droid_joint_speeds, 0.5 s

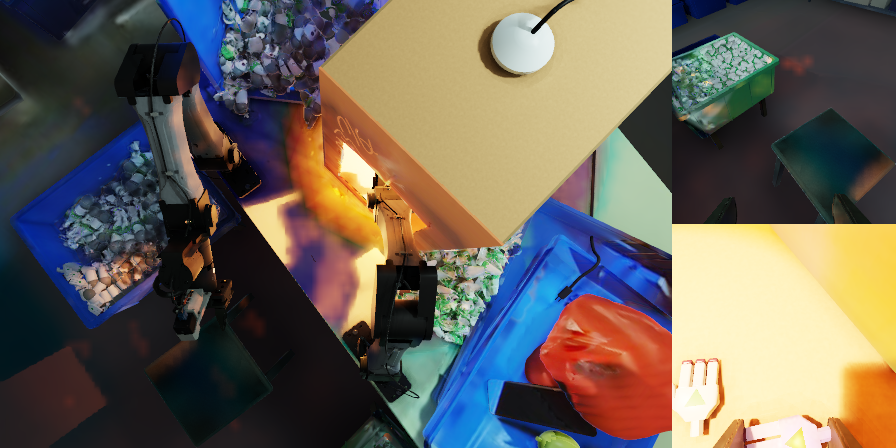R joints 52 121 73 -24 45 67, 359 -53 24, 69 -27 -67, -38 -92 -2, 47. L joints -125 70 35 10 0 0, -219 -4 173, -51 -74 -44, -82 57 -1, 55. Camera 79 -42 974, 4 6 -100, 80 -60 0

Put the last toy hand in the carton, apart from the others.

[0.00, 0.00, 0.00, -0.01, 0.00, 0.00, 0.54, 0.00, 0.00, 0.00, 0.00, 0.00, 0.00, 0.40]
